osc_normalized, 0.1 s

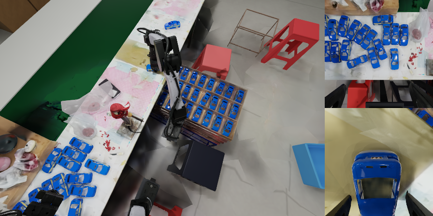R 287 -549 249, 0 2 -100, -49 87 2, 78. L 272 270 549, 48 -1 -88, -1 -100 1, 92. Camera 0 0 1026, 14 -33 -93, -92 -39 0

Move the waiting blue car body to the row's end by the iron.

[0.000, 0.000, 0.000, 0.000, 0.000, 0.000, -0.62, 0.000, 0.000, 0.000, 0.000, 0.000, 0.000, -1.00]
